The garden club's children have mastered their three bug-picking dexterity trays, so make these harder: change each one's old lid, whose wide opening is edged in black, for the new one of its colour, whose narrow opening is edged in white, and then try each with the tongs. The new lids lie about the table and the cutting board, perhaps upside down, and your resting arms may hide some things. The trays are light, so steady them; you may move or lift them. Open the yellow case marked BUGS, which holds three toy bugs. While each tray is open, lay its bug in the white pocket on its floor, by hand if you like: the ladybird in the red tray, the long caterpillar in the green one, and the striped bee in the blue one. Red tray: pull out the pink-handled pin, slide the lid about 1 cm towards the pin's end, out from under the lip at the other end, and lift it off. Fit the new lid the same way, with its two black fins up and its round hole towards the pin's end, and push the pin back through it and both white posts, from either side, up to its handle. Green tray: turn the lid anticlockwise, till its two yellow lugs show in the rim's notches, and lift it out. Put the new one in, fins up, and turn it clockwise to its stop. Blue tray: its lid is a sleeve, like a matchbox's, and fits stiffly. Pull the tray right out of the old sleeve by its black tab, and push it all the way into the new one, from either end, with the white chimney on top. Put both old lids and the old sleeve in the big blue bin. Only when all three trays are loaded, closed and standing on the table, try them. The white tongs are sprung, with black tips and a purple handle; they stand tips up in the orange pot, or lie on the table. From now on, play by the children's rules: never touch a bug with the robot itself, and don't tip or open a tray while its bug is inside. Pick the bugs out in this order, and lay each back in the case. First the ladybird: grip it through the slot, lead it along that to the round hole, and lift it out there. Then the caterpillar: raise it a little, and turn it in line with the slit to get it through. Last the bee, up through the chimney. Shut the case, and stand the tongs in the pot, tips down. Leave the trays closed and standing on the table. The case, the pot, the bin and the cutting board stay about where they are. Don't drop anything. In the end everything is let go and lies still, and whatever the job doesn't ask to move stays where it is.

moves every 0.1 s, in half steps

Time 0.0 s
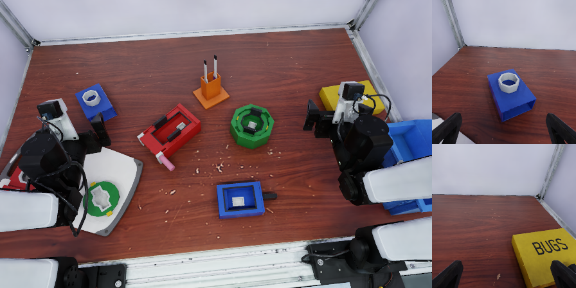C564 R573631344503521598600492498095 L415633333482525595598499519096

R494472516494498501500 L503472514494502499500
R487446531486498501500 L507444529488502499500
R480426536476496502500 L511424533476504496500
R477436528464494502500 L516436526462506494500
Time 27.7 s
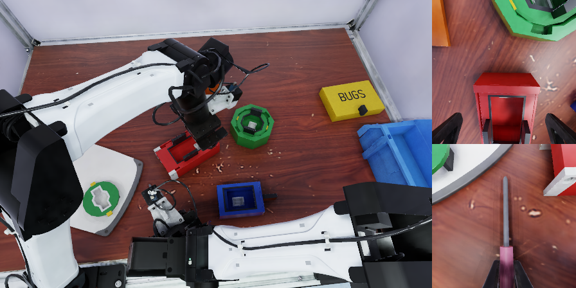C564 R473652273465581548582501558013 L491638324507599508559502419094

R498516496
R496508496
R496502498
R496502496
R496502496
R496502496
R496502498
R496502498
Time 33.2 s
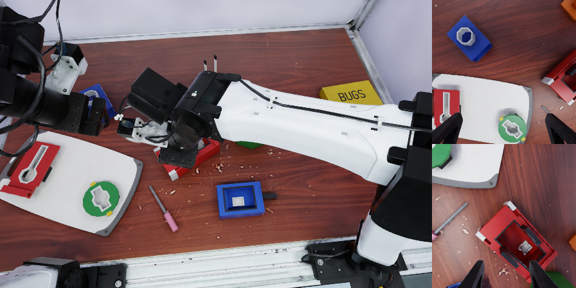C564 R478626309470594518508484598049 L433609317504592538599503484094

R553514551481386486506 L501518514
R552516545482392496500 L501518512
R544526526482406502500 L501518510
R531530513483418506500 L499516506
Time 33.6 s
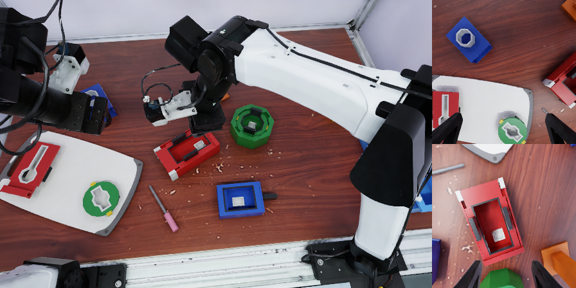C564 R488625323468595501465487593053 L433611318504592538599503484094

R518544498485436509500 L500508504
R509554491487450509500
R500548484487466507500
R496544480486478503500
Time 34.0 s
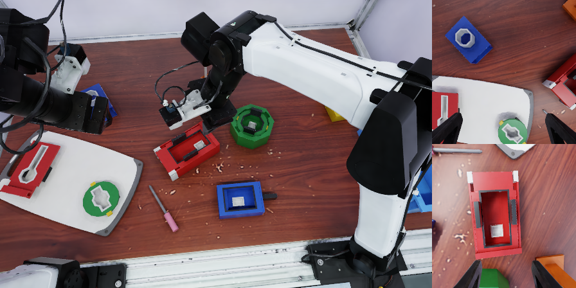C564 R491627324465593493446486583053 L433611318504592538599502484094

R492536481488488501500
R493534485486494499500
R495536485486496499500
R497536486486496499500
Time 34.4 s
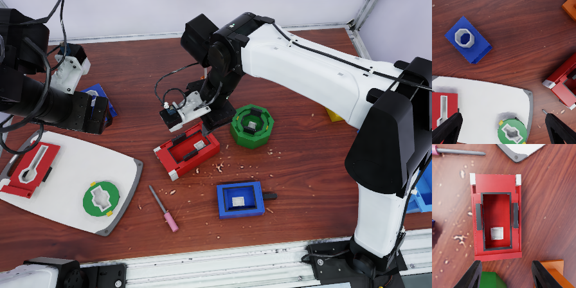C564 R490628323464593490444487582053 L433611318504592538599502484094

R497530488488496497500
R501520490492498497500
R501508494
hold
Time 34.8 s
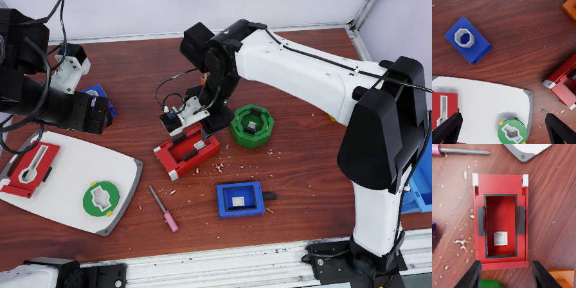C564 R490632322465593486443490582053 L433611318504592538599502484094

hold
hold
R498514496496500498500
R497526494494500495500
R497536492493500493500
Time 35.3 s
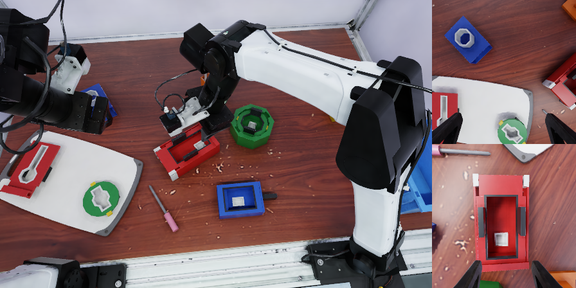C564 R490633322466593485443492582053 L433611318504592538599502484094

R497540492493500491500
R497532494495500493500
R496524496
R494520495498500496500
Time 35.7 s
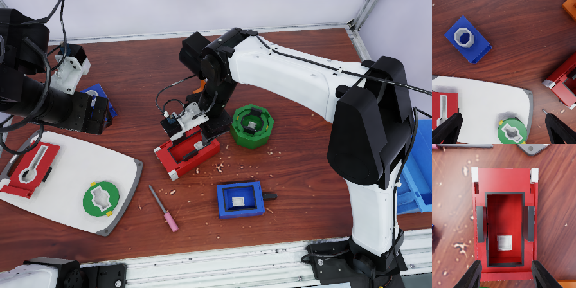C564 R490637321468593483443496582053 L433612318504592538599502484094

R494522495496500496500
R494526497496500496500
R494526497496500496500
R494516499
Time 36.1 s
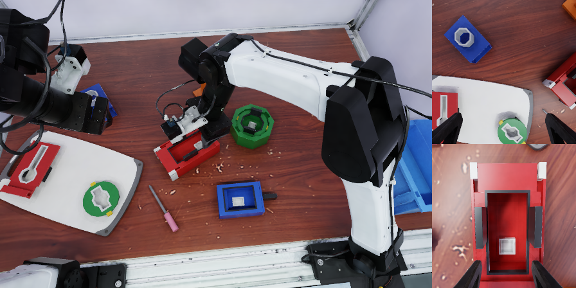C564 R490641321470593480442499582053 L433612318504592538599502484094

R494508499
R492502499
R494502499
R494502499
R494502499
R494502499
R494500499
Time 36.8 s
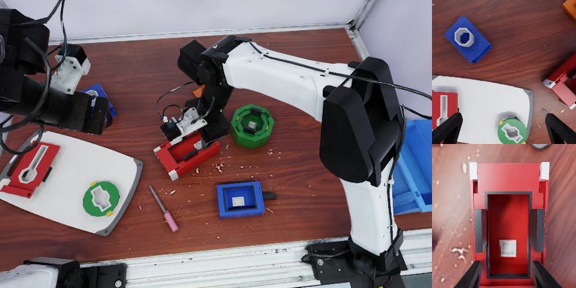C564 R489642320471594480442499581053 L433612318504592538599502484094

R496500502
R498496504
R498496504
R498496504
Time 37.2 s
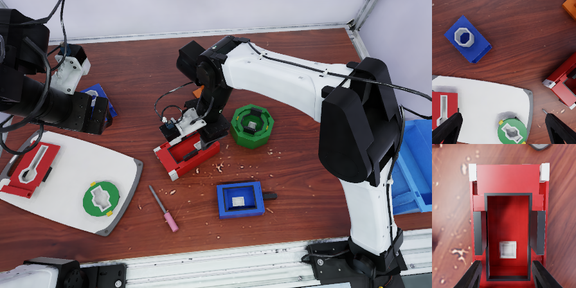C564 R489642320471594480442499582053 L433612318504592538599502484094

R500498504
hold
R496498500
R490500495
R487500491
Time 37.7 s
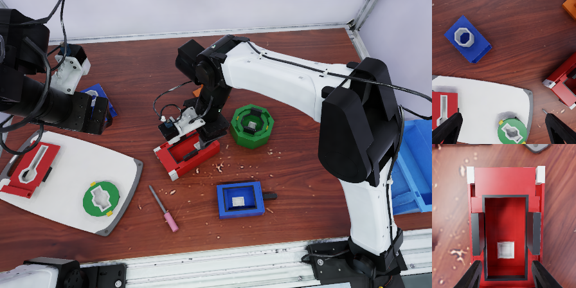C564 R488641320470593480442499582053 L433612318504592538599502484094

R487502489
R487502489
R487502491
R485502490
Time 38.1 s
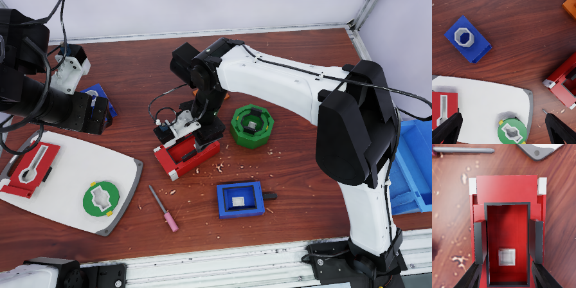C564 R486641318470593480442499582053 L433612318504592538599502484094

R485502490
R490502495
R496502498
R500500502
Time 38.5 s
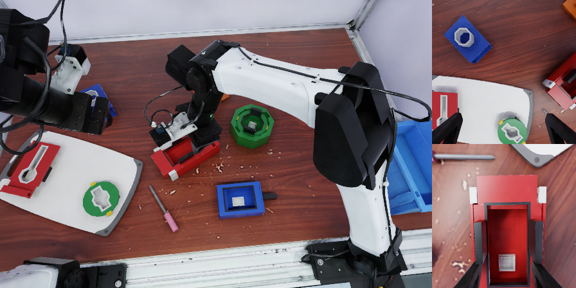C564 R484641317470593480442499582053 L433612318504592538599502484094

hold
hold
hold
hold
hold
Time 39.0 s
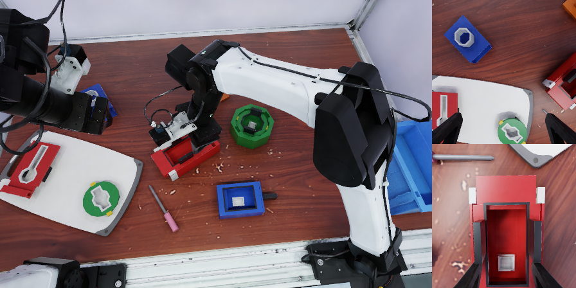C564 R484641317470593480442499582053 L433612318504592538599502484094

R502502500500500498537
R502502500500500498537
R500502500500500498519
hold
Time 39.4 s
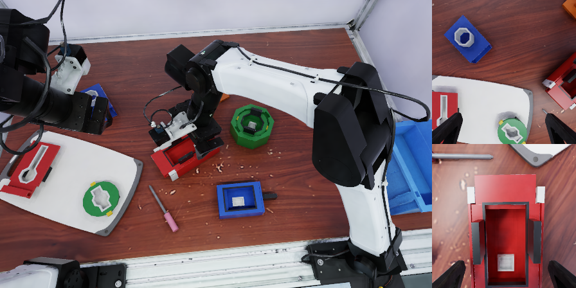C564 R484641318470594480442499582089 L433612318504592538599502484094

hold
hold
R493500491
R483500486
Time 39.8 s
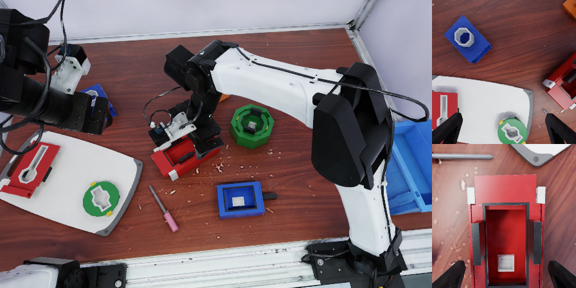C564 R483642317471594480442499582089 L433612318504592538599502484094

R477500484
R483500488
R487500491
R490500495
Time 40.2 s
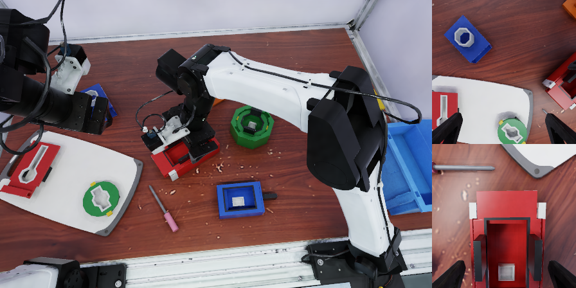C564 R480641315471594480442499581089 L433612318504592538599502484094

R487500493502500500500
R485500490
R485500490
R486500495
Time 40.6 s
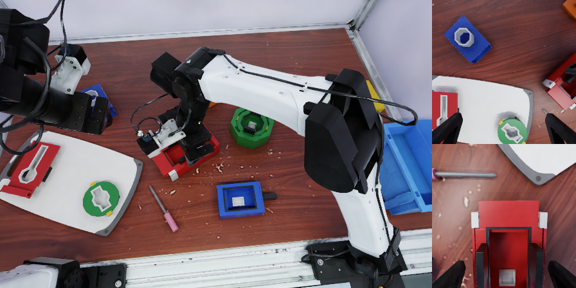C564 R478641313472594480441499581089 L433612318504592538599502484094

R492500499
R496500504
R496500504
R496500504
R498500504
R498500504
R498500504
hold
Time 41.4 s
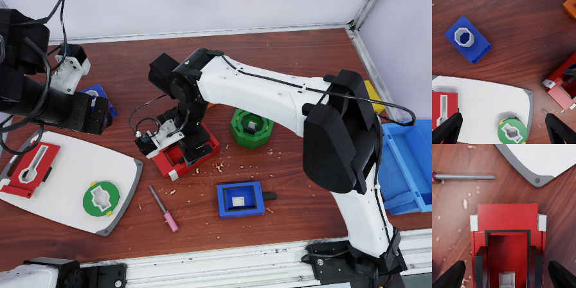C564 R478642313471594481442499581089 L433612318504592538599502484094

hold
R500500502500500502465
R500500500500500502465
R500500500500500500481
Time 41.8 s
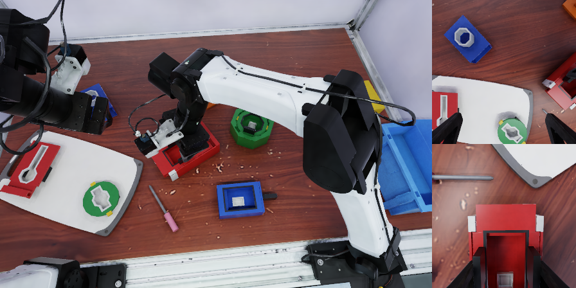C564 R477641313471594481442498581062 L433612318504592538599502484094

R502500498498500500493
R502500498498500500493
R502500498498500500493
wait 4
R504488500
R506476505
R504460504
